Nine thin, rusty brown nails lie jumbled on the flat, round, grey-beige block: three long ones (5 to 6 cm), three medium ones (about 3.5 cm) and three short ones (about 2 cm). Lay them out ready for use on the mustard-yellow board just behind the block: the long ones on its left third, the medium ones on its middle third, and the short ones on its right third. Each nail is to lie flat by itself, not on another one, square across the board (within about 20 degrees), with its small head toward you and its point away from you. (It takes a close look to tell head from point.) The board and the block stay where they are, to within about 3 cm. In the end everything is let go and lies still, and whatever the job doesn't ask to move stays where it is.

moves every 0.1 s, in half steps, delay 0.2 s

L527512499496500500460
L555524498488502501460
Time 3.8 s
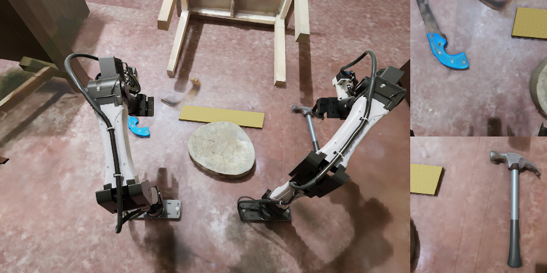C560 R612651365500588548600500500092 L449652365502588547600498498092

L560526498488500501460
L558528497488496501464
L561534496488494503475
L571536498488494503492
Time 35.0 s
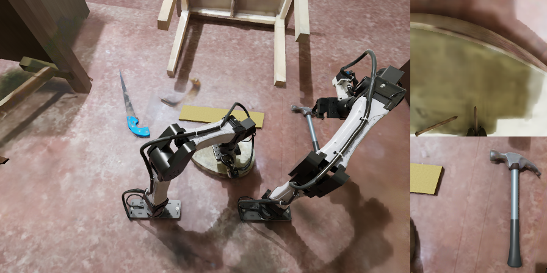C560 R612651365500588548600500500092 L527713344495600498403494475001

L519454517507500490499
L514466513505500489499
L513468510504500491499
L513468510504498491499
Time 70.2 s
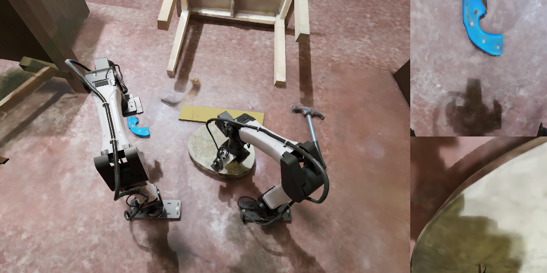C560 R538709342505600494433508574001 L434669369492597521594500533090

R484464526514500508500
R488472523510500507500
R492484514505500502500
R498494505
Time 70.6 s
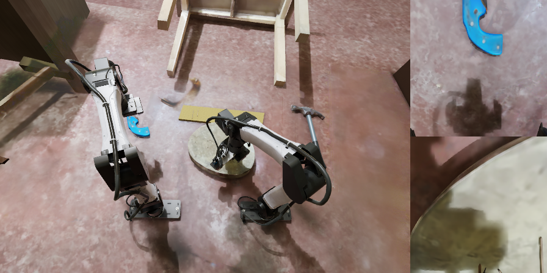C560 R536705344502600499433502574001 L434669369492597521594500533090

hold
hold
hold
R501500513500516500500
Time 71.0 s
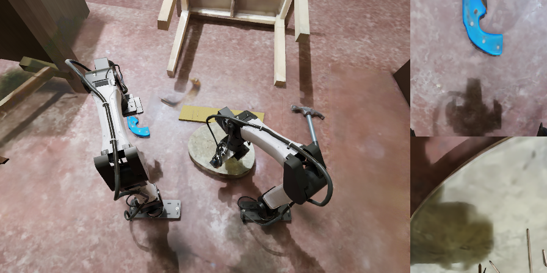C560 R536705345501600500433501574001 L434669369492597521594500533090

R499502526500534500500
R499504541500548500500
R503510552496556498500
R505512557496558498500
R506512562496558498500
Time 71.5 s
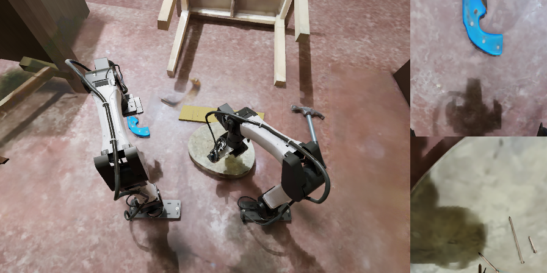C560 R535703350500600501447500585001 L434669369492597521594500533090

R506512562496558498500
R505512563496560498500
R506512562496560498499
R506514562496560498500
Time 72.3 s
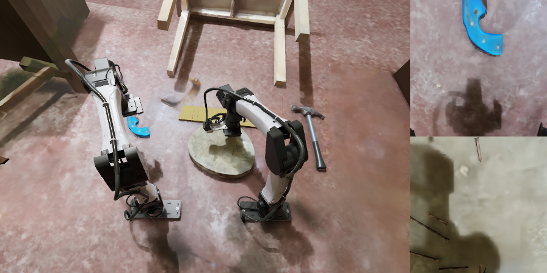C560 R534704371500600501501499600001 L434669369492597521594500533090

R506516562495560498500
R506518562496562498500
R507518562496562498500
R507518562496562500499
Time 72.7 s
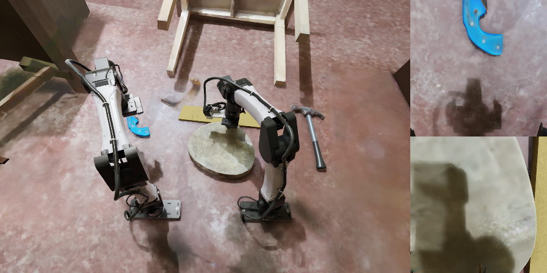C560 R534703383500600500533500594001 L434669369492597521594500533090

R509520563496562500500
R507522562496562500500
R508524560496562500500
R506528560496562500499
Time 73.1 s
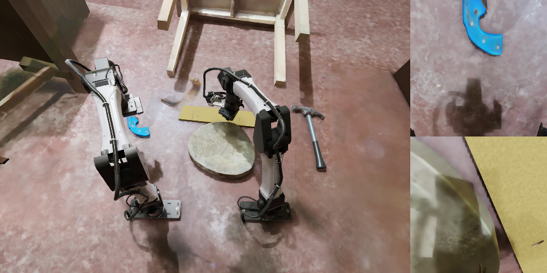C560 R534703392500600500556500583001 L434669369492597521594500533090

R507536553494562499500
R507544549494562499500
R507552538494562499500
R509556530494562499500
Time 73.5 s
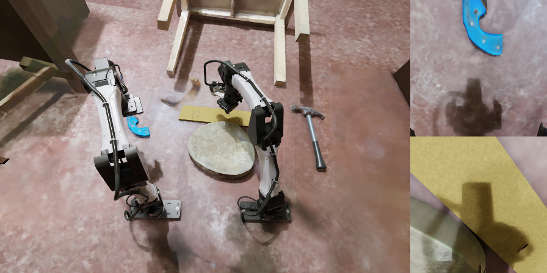C560 R533706403500600500580500561001 L434669369492597521594500533090

R509556519494562499500
R509558515496562500500
R510558511496562500500
R511560505494560499499
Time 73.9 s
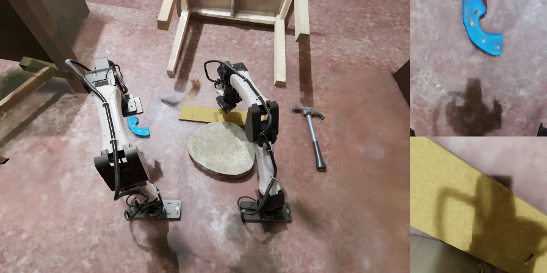C560 R533710405500600499592500539001 L434669369492597521594500533090

R512560492490546498500
R512562492490542498500
R513560490490540498500
R513558490490540498500
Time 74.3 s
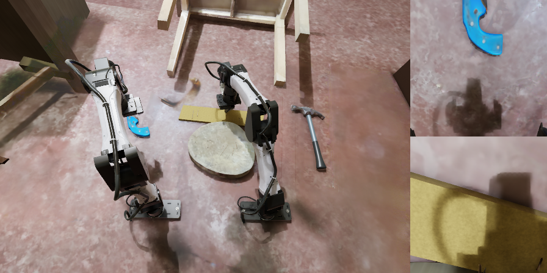C560 R533713407499600501599500516001 L434669369492597521594500533090

R513556490490536498499
R512556492490530498500
R512556492490524498500
R513552490490516498500
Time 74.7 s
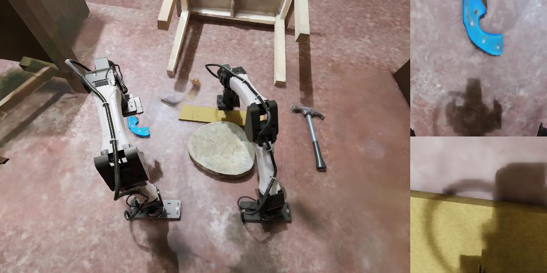C560 R533715407499600501600501500001 L434669369492597521594500533090

R514550489490510498500
R513546490490506498500
R513542490490506498500
R513540490490504498500
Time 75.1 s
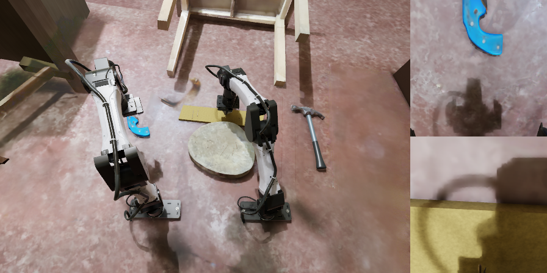C560 R533717407499600501600501494001 L434669369492597521594500533090

R512540492490504498500
R510536491492504499500
R505524493
R502508496
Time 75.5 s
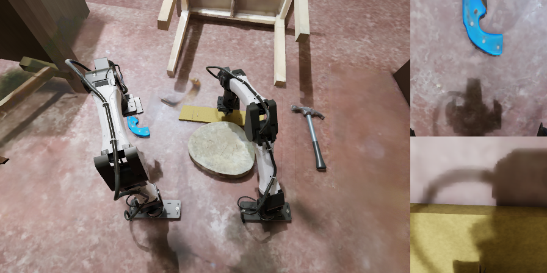C560 R535721406500600498600500493001 L434669369492597521594500533090

hold
hold
R498500499500500500521
R498500499500500500521
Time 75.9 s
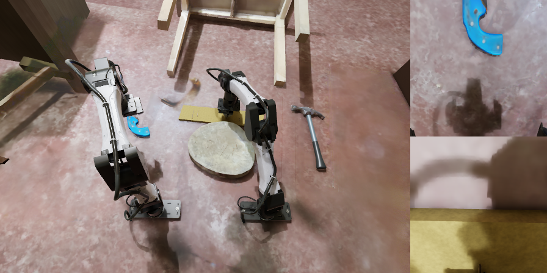C560 R535722406500600497600499492001 L434669369492597521594500533090

R498500499500498500514
R492500499
R492500499
R494500499
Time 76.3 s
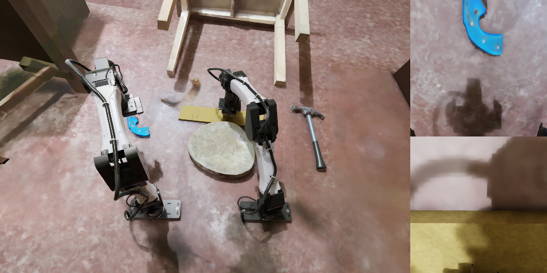C560 R536722406502600497600498491021 L434669369492597521594500533090

R495488502499492502500
R494476504499488502500
R494470504501474503500
R494464508504464502500
R497456507504452500500
R496450509506444501500
R496446505506440501500
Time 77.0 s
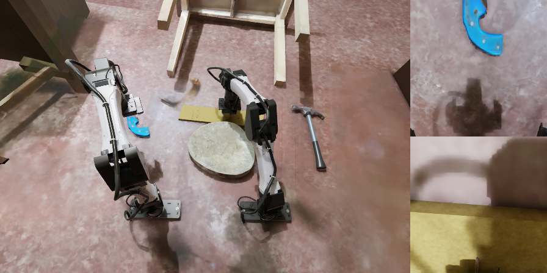C560 R536720406500600495600500503021 L434669369492597521594500533090

R496442500506438501500
R494430493506436501500
R490420489508434501500
R487412481512434503500
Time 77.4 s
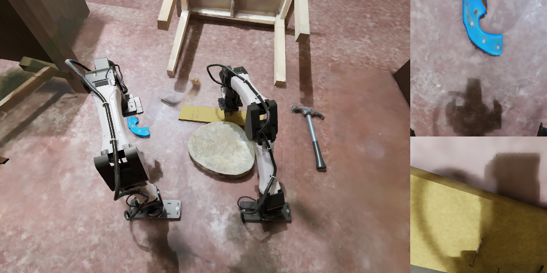C560 R536716404501600493596501529021 L434669369492597521594500533090

R483402475514434504500
R485398460514434504500
R487408450512434503500
R488426442510436502500
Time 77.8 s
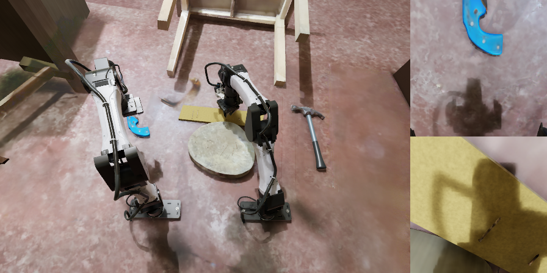C560 R534709400501600494583502556021 L434669369492597521594500533090

R488438438508436501500
R486444442508436501500
R486446442510436502500
R486450442510436502500
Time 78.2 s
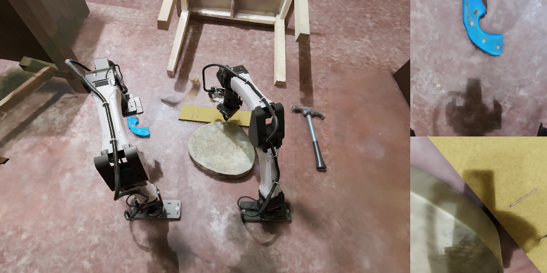C560 R533704390502600493563504577021 L434669369492597521594500533090

R487454440510436502500
R486460442510436502500
R489464441509436504500
R489470441509436504500
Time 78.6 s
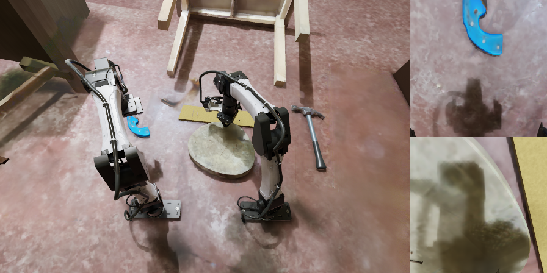C560 R531702380503600493538505592021 L434669369492597521594500533090

R489472441509436504500
R488476442509436504500
R487478444507438503500
R488480447507438503500
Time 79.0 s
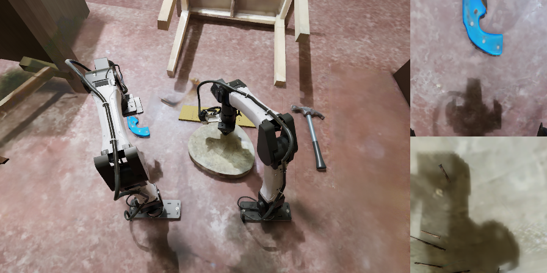C560 R530702370503600494510505599021 L434669369492597521594500533090

R489484451507438503500
R491486457509436504500
R492486459507436503500
R493488462507436503500
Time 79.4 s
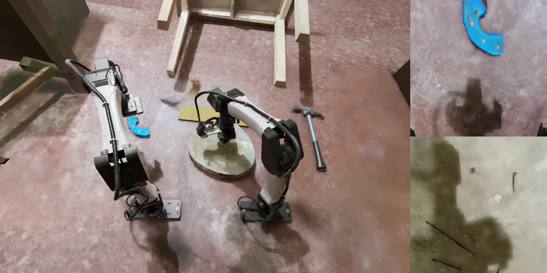C560 R528704360503600495478506597021 L434669369492597521594500533090

R493490466507436503500
R495490472507438503500
R496490474507440503500
R497486483507454503500
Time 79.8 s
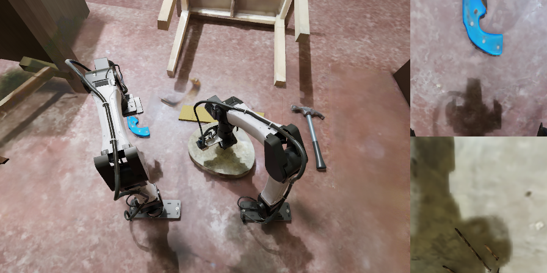C560 R527706355503600495454506589021 L434669369492597521594500533090

R498486486507456503500
R496488489507458503500
R497488488507456503500
R495490491507454503500
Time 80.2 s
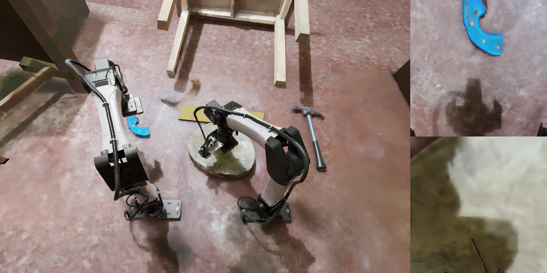C560 R527708353503600496437505578021 L434669369492597521594500533090

R497492492507450503500
R498490495507456503500
R500484496505468502500
R498480499507478503500
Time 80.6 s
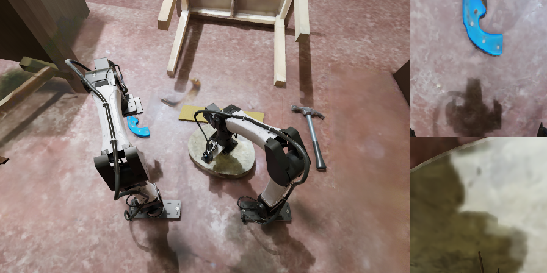C560 R527710351503600496423505564021 L434669369492597521594500533090

R497478501507486503500
R497478501507490503500
R498478499507492503500
R498478499507492503500
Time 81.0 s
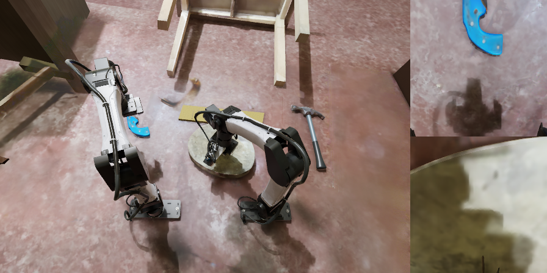C560 R527710351503600496419505559021 L434669369492597521594500533090

R498482499505494502500
R500490500
R503496499
hold
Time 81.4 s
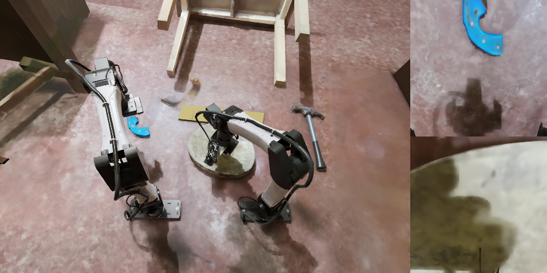C560 R526708351501600499418501557021 L434669369492597521594500533090

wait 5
R502508501
R504516502
R507518499
R507520499
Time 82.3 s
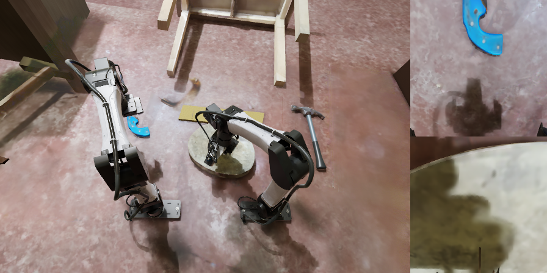C560 R527708351501600499417501556021 L434669369492597521594500533090

R506522501
R506522501
R506524501
R506524501
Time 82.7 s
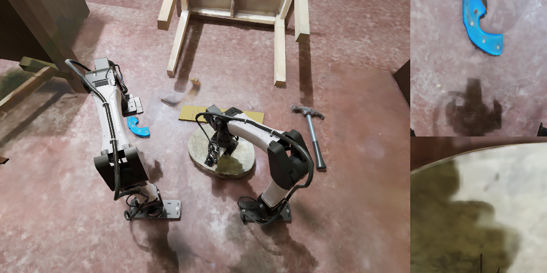C560 R527710351501600499417501556021 L434669369492597521594500533090

R507526499
R507522499
R507518499
R506516501
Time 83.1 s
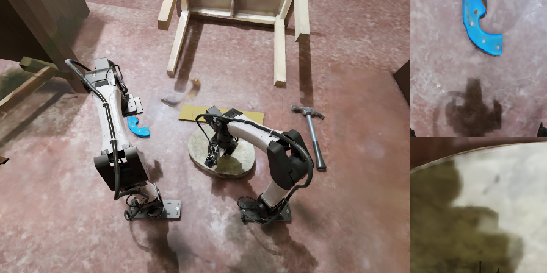C560 R527712351500600500417500556021 L434669369492597521594500533090

R506516501
R506516501
R506516501
R507514499
R505514498
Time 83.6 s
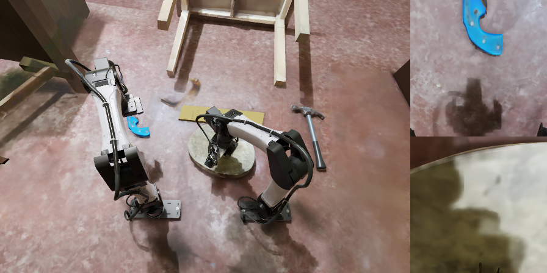C560 R527712351500600500417500556021 L434669369492597521594500533090

R503510499
R503506499
R503506499
R503506499
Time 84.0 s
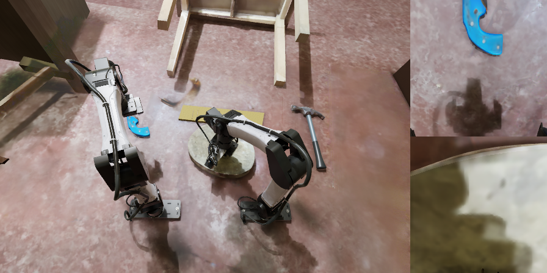C560 R527713351501600499417501556021 L434669369492597521594500533090

R503506499
R503506499
R503506499
R503506499
R503506499
R503506499
R503506499
R503506499499502497479
R503506499499502497479
R504504495499502497495
R504500500
R505500498
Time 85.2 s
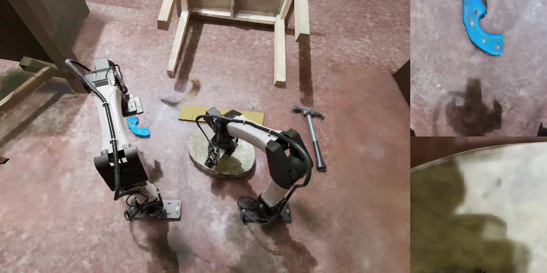C560 R526713351500600500417500556001 L434669369492597521594500533090

R505500498
R505486498
R506474496
R502454501
R495434507
R486440516508502506499
R488456517508502506499
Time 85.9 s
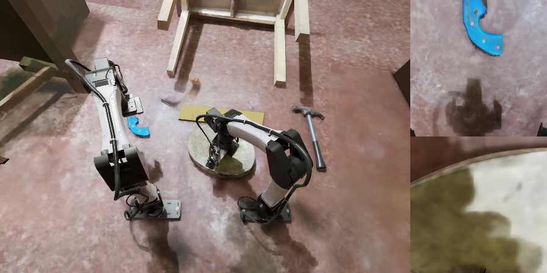C560 R528710349504600496417506556001 L434669369492597521594500533090

R490468513508502506499
R491470511508502506499
R491472511508502506499
R493470512508502506499
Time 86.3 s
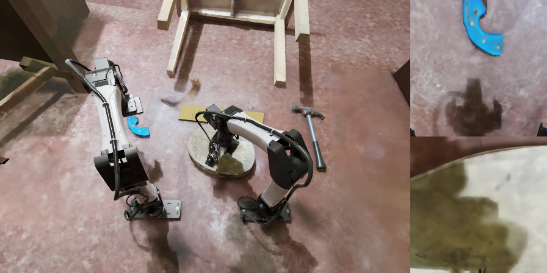C560 R528708350504600496417505556001 L434669369492597521594500533090

R494474508507502505499
R496482505505502504499
R497492501
hold
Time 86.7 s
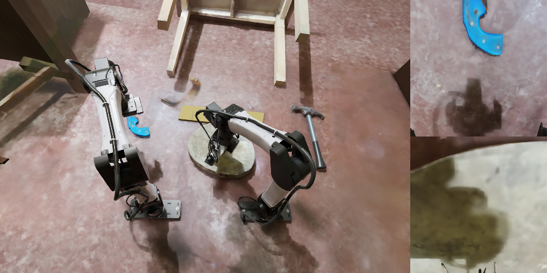C560 R527705351501600500417501556001 L434669369492597521594500533090

hold
hold
R497500512500518500499
R492500523502534501499
R486504536504546502499
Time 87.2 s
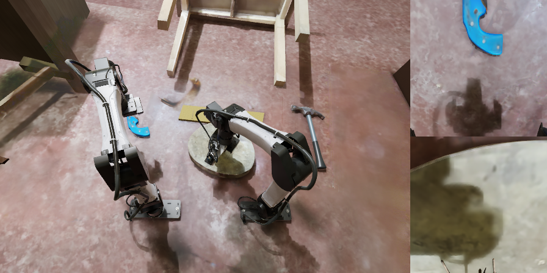C560 R527704352501600500418501557001 L434669369492597521594500533090

R489514541500552500499
R491520546498556499499
R489520554501558498499
R488520558502560501499
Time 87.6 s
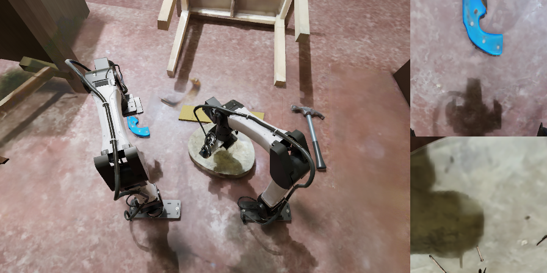C560 R524702358499600503436497576001 L434669369492597521594500533090

R487520560502560501499
R487522560502560501499
R484522561501560503499
R485522559503560503499
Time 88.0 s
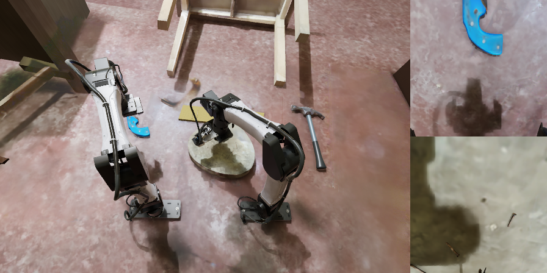C560 R520703367499600506460494591001 L434669369492597521594500533090

R486522562503560503499
R487522560503560503499
R486524562502560505499
R487526560502560505499
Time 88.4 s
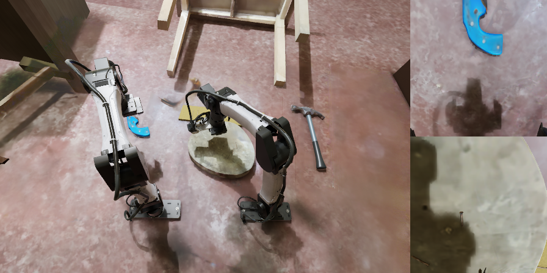C560 R517702374498600509484490598001 L434669369492597521594500533090

R486526562502560505499
R486526562501560507499
R489526561499560506499
R489528559499560506499
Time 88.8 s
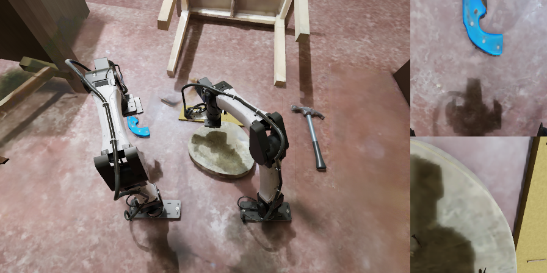C560 R514703384497599513512487598001 L434669369492597521594500533090

R490530557499560506499
R491530555497560507499
R491530555497560507499
R493532556499560508499
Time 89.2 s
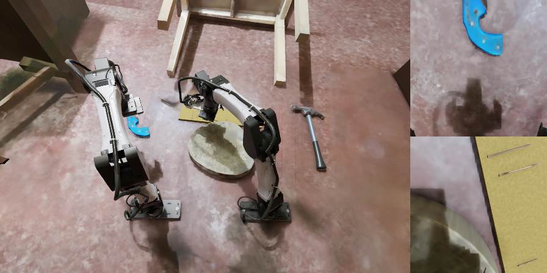C560 R510702393496598517540486591001 L434669369492597521594500533090

R491534555499558508499
R494536552497558507499
R495540550496560509499
R497546547496560509499
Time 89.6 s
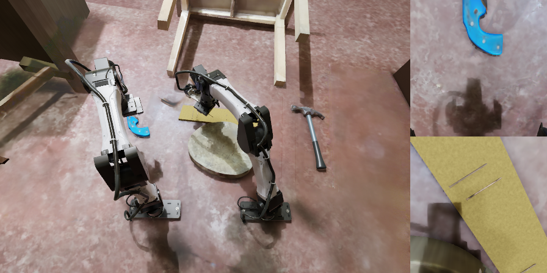C560 R506702403495598521567488574001 L434669369492597521594500533090

R498550543496560509499
R500556535494560508499
R502560529494560508499
R505562524493560510499
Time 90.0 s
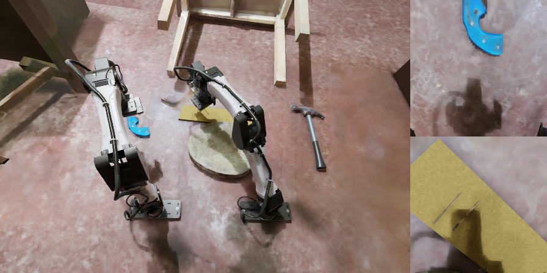C560 R504704408494597523583492555001 L434669369492597521594500533090

R506562522493560510499
R506562520495558511499
R508564517495556511499
R509560509493544506499
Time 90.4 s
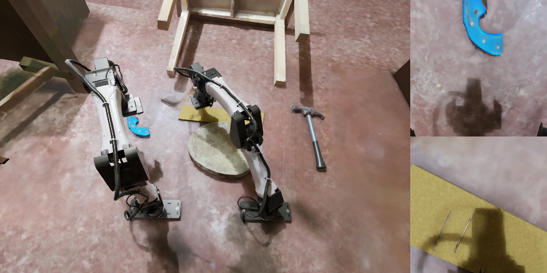C560 R503708412493597524596500527001 L434669369492597521594500533090

R517566497488540503499
R516566498489540504499
R516568498490538502499
R515564496488534501499
